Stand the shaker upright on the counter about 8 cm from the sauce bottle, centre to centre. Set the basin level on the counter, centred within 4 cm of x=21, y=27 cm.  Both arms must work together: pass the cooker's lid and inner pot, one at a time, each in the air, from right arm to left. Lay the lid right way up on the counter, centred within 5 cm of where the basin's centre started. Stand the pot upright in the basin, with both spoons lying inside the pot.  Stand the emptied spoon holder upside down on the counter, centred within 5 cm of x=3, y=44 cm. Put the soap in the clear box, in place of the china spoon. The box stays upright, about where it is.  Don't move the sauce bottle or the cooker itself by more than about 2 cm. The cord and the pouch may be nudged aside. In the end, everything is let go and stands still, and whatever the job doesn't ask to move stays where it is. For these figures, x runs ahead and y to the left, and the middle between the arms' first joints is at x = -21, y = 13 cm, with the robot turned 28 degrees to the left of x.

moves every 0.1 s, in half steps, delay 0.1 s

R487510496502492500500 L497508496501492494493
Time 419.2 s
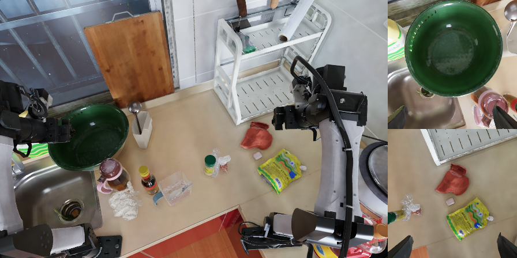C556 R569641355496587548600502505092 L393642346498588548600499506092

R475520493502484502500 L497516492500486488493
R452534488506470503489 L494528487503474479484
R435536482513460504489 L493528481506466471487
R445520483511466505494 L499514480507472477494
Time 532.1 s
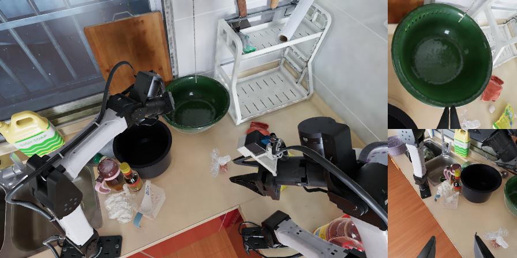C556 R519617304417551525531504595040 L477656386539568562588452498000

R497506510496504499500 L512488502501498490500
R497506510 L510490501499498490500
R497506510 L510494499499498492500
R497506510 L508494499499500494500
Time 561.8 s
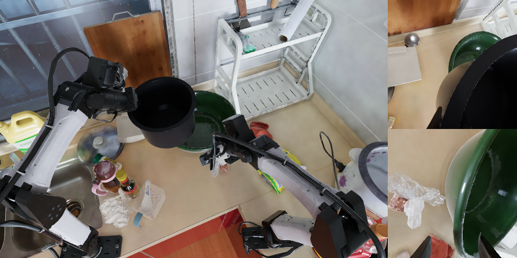C556 R521680355471582550459443571050 L451643377528576559594466500014

R475442477510492503492 L526508527506466499490
R458468457503484496492 L525520535504468501490
R451478448499482492495 L530526544506470503490
R449478452501484494491 L535526548508474503490
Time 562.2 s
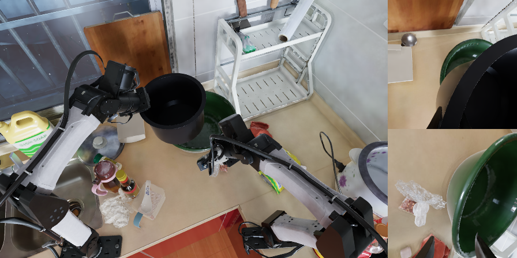C556 R514675347467583545450444567042 L459646378523575562593464509014

R448488454501486492491 L533520548508476501490
R445500453499484490495 L531516548510476501490
R464498474501492492500 L516504542510480501490
R466496474501494494500 L516500546512484502490
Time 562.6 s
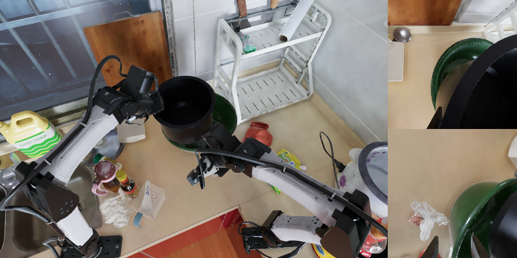C556 R505676338465586537440449562034 L466653381519577561592465515014

R459494467501490492500 L519498550514486502490
R445498453499486490500 L527504555514486502490
R462496473501492494500 L518498546512488502490
R462496473501492496500 L514500543510490503490
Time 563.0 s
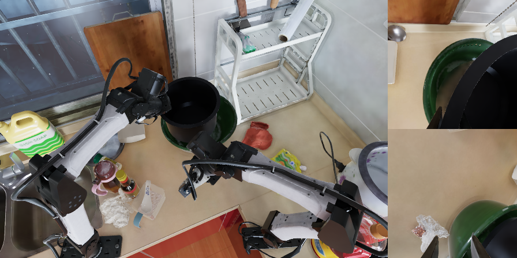C556 R497677330466589530431455557034 L470658384517577561593466517014

R457494465501490494500 L512498543512490502490
R443496451497484490500 L516500546512490502490
R460496469499492494500 L511494541512490502490
R458494469499492496500 L511498539511492505490
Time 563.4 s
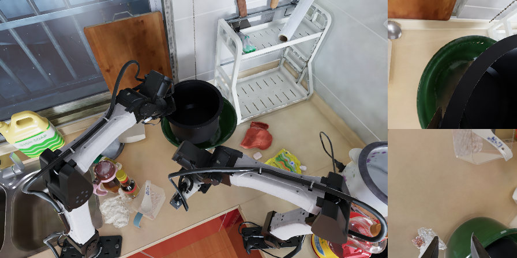C556 R490678322469592524424461552034 L472663386516579560593467518014

R453494462499488494500 L511500541511492505490
R443494453497484494500 L512502543509490505490
R459496467499490496500 L507500537509490505490
R466494472500492498500 L504498534509490505490
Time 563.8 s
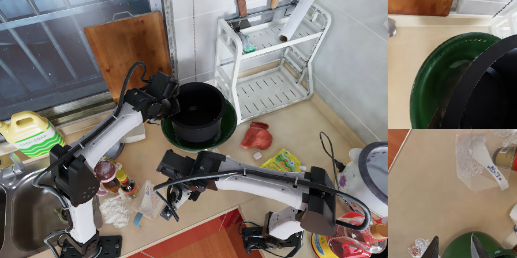C556 R483679315471594518418466546034 L475667389515580558593469519014

R468492474500494498500 L500496530509492505490
R466492474500492498500 L500494530511492505490
R471494478500494498500 L500494530511492507490
R476494483500496498500 L500492530511492507490
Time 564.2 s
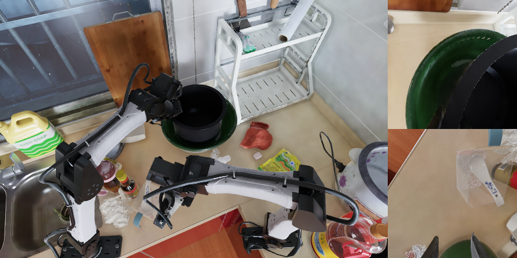C556 R478679310473595516415469542034 L475670389514581557594470519014

R480494484500496500500 L500492530511492505490
R482494486498496500500 L500488530511492505490
R482494486 L498486531511492505490
R480494484498496500500 L500486530511492505490
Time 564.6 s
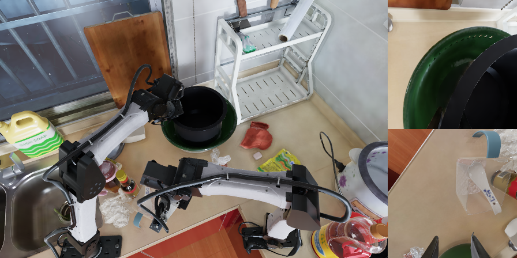C556 R476679308474596514413470540034 L476672390513582556594471520014

R482494482 L498488529511492505490
R486494488 L497488527511492505490
R491494493 L495484527511492505490
R494494497 L495482527511492505490
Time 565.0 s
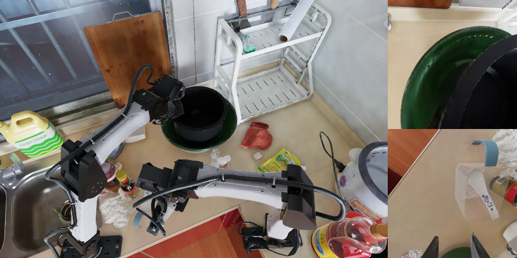C556 R475679307474596513413471539034 L477673390513582556594472520014

R494494497 L495482527511492505490
R494494497 L495482527513492504490
R494494497 L495482525513492504490
R494496497 L495482525513494504490
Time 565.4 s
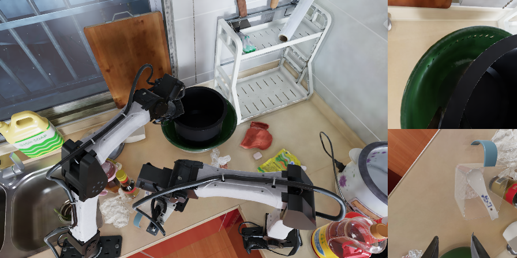C556 R474679306474596513413471539034 L477673390513582555594472520014

R496498499 L495482525513494504490
L495482525513494504490
L495482525513494504490
L495482525513494504490
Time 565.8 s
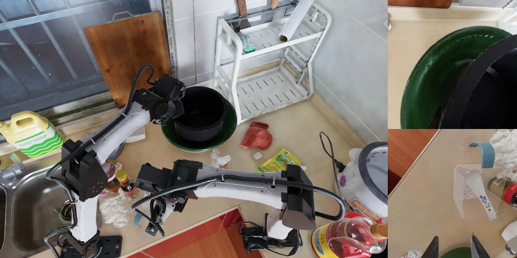C556 R474679306474596513413471539034 L477672390512582556594472520014

L495484523511494505490
L496488519508496503490
L498492512
L499496508
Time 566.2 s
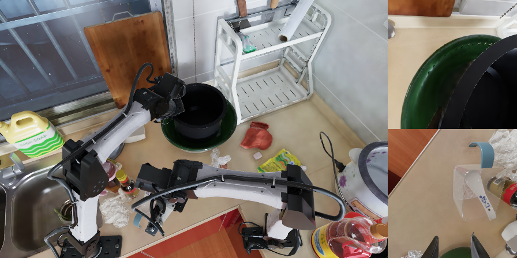C556 R474678306474596513413471539034 L476671392510580559594472521014

L499496506
L499496506
L499496506
L499496506
L499496506
L499496506
L501496506
L499498504
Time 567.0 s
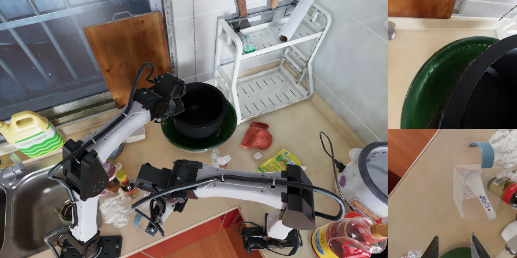C556 R474678306474596513413471539034 L476671393510580560594472521014

hold
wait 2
L500520500500496500490
L500542502500494498490
L500564498498492500490
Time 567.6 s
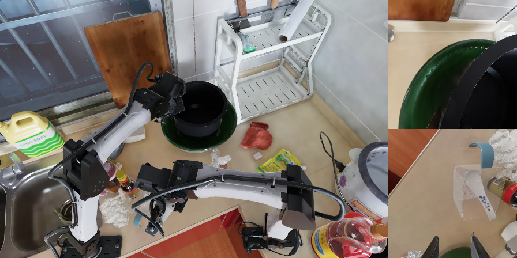C556 R474678306474596513413471539034 L478669395512576563593469520014

L492582485490490503490
L489572479490492503490
L494560483492492501490
L494552483492494501490
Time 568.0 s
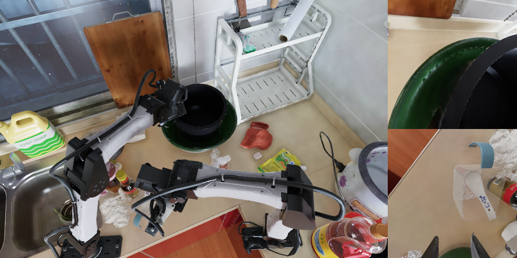C556 R474678306474596513413471539034 L477678395510577563593470523014

L494546483492494503490
L494544483492496503490
L492544483490496503490
L492548483490496503490
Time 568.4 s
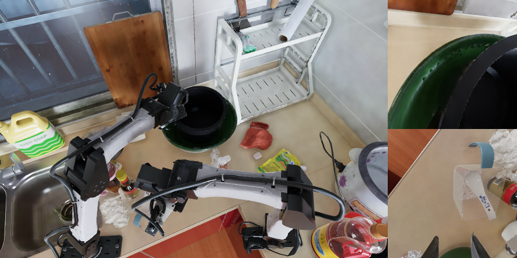C556 R474678306474596513413471539034 L477681395509577563592470524014

L492546483490496503490
L492548483491496505490
L492548483489496506490
L492542483490496503490
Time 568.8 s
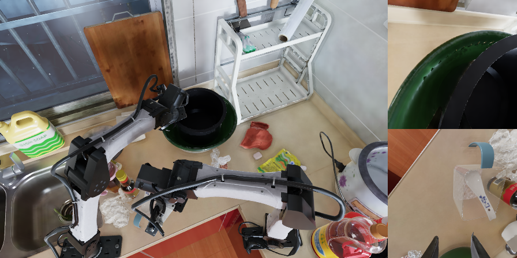C556 R474678306474596513413471539033 L477683394508578562593471524014

L492536483492498503490
L492532483492498503490
L492528483492498503490
L492526485492498503490
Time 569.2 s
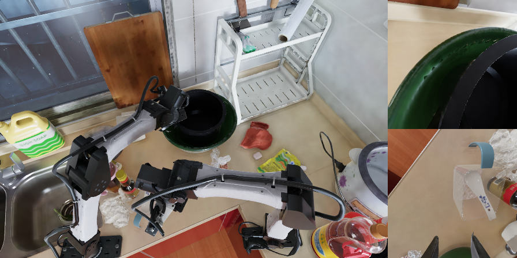C556 R474678306474596513413471539033 L477684394508579561593471525014

L492526485492498503490
L492526485492498503490
L494526485492498503490
L492526485492498503490
L492526485492498503490
L492526485492498503490
L494524485492498503490
L494524485494498503490
L494520487
L494518489
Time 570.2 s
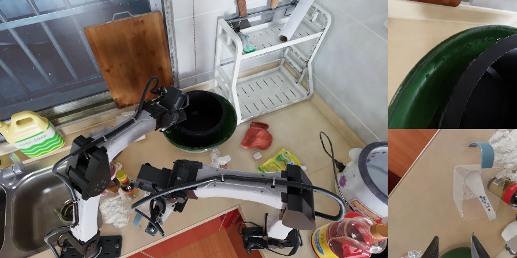C556 R474678306474596513413471539033 L477685394508579561592471526014

L494516489494500503490
L494516489495500505490
L494516489495500505490
L494516489
L494514489
L494514489
L494516489
L494514489
L494514489
L494516489
L494516489
L494514489497500504532
L494514489497500504532
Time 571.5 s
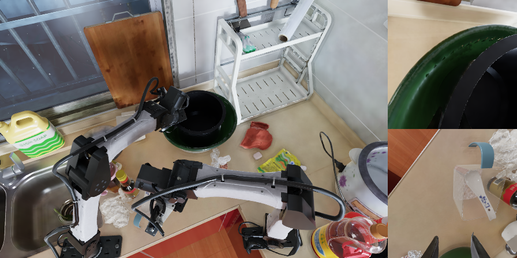C556 R474678306474596513413471539033 L477685394508579561592470527022

L494516489495502505523
L492518485493502507500
L492518485493504507500
L492518485493504507500
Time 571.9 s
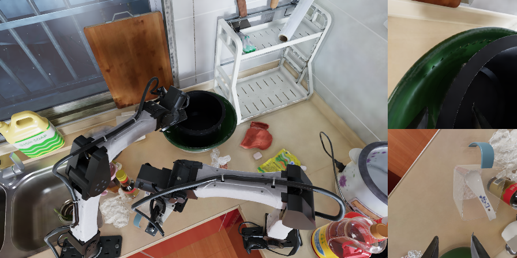C556 R474678306474596513413471539033 L477685394508578562591469527045

L492518485493504509500
L492518485493504509500
L491506477495504507500
L490492471495504507500
L488470455495504507500
L485450444497504506500
L486434441
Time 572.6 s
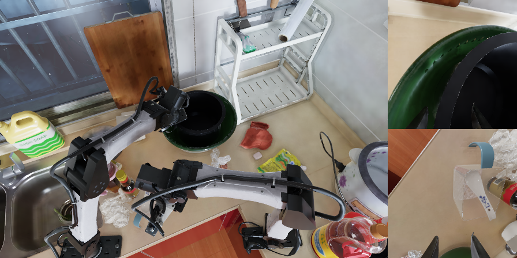C556 R474678306474596513413471539033 L477682392509579561591469527045

L482430442
L483460460497500506500
L479456464497498504500
L468450458493496505500
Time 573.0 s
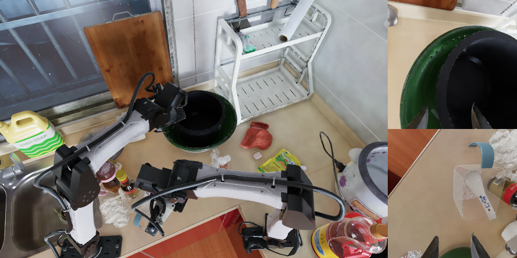C556 R474678306474596513413471539033 L477671384510579561591468527045

L468446456495496505500
L453462462490490497507
L430492461479486495507
L429516465475486493500
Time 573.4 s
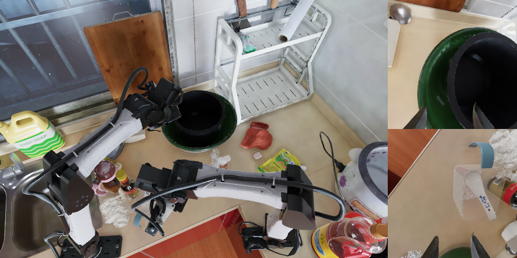C556 R474678306474596513413471539033 L473663379509581559589467531050

R494504501497498496500 L417534469471482492505
R490508501495498491500 L412554461465482493505
R486512502495500491500 L418560460463484493500
R480516503492500487500 L418560460463484493500
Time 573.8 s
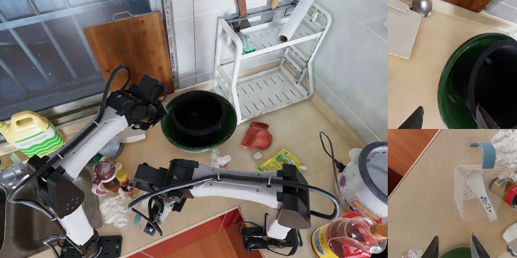C556 R472680306478597512412475540033 L460665376509586550581465546056

R474518503490500483500 L418558456461486491500
R470518504488500483500 L422554456462486491500
R474520503488500485500 L421552454462486489500
R478514501489500489500 L421552450462486487500
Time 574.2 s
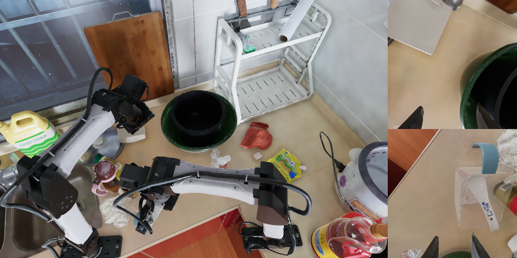C556 R469682307487599509410485540033 L449670374509591540575467558056

R482512500489500491500 L423552450462488489500
R486510502489500493500 L423550450462488487500
R490508501491502495500 L423550448462488487500
R492508503491502495500 L427546449464490487500
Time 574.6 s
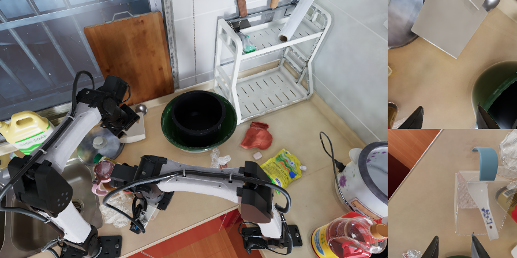C556 R466684307493600506409491540033 L436674371512595527565472571056

R496506503492502497500 L428546447464490487500
R498504502494502499500 L428546445464492485500
R501504504494502501500 L428548445464492485500
R501502504 L428550447461492483500
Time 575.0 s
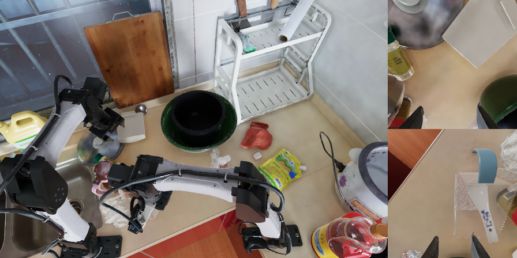C556 R465684307495600505409493540033 L421678367517597517553477582056

R501504504 L430554447459492483500
R503504504 L435556452461494483500
R503504504 L459548461470500486500
R503504504 L467538466474502485500
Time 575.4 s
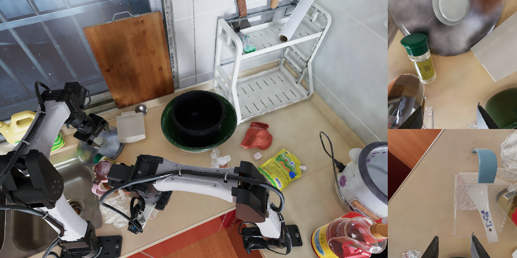C556 R465684307495600505409493540033 L409682362522597505544485589056

R503504504 L473534465476502487500
R503504504 L470532470476500487500
R503504504 L472528473478500489500
R503504504 L479526475480500488500
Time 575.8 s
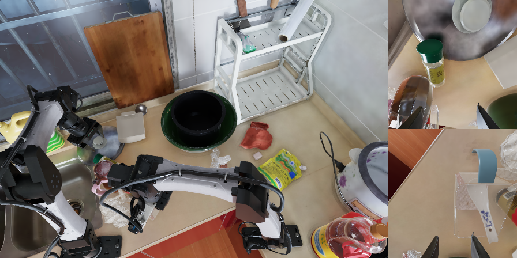C556 R465684307495600505409493540033 L405684360525597500541490591056

R502504502 L483524476482502488500
L485522476483502490500
L487522478483502490500
L487522476483502490500
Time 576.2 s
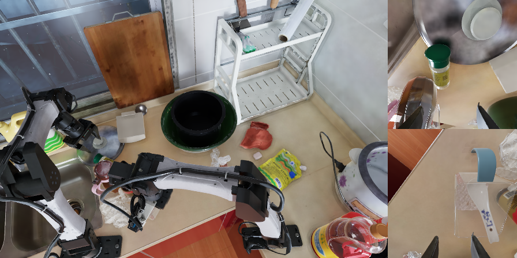C556 R465684307495600503409494542033 L401685359527596497538492592056

L487522478483502490500
L493520479485504490500
L497518480487504490500
L501516480487504492500
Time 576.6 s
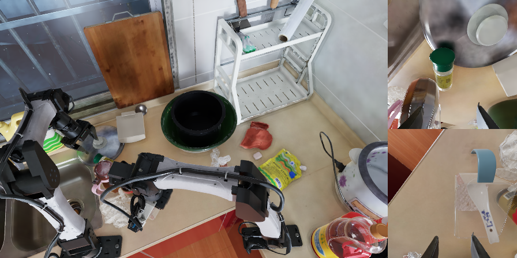C556 R465684307494600503409494542033 L399686359528596495537494593056

L501516480489504491500
L501516480487504492500
L501516480487504492500
L501516480487504492500
L501518480487504492500
L501518480487504492500
L501518480487504492500
L501518480487504492500
L501518480487504492500
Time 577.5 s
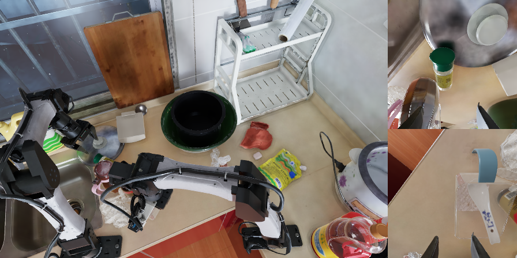C556 R465685307495600503409494542033 L399686358528596495537494593056

L502516486491504493500
L503510490495504495500
L503504492
L503504492
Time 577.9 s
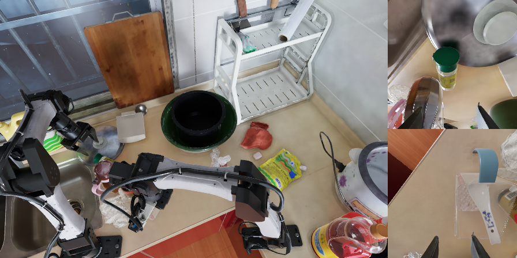C556 R465685307495600503409494541033 L399687357531595491538496592056

L501504492
L501504492
L501506492
L501506492
L501506492
L503506492
L503506492
L503506492
R500512502 L505518489496500499505
R498524502 L508532487496500501505
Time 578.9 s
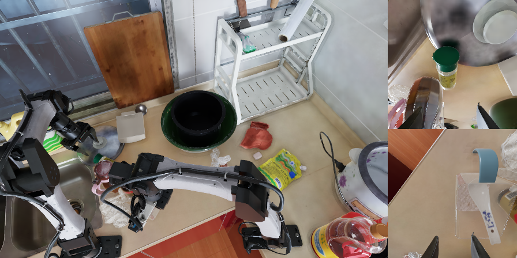C556 R466685307495600503409495541033 L399687357531595491539496592057

R494540503 L516554484496500501505
R492552503 L520564485
R496548503 L524566483
R498538502 L526556482
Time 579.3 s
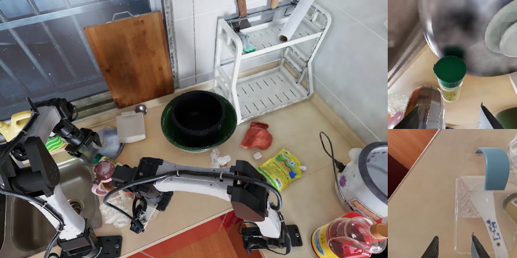C556 R465693307496600503409495541033 L400699355531594490539497592062

R496522503 L526540484
R494518503 L523530489
R494520503 L521526491
R494516503 L517516494
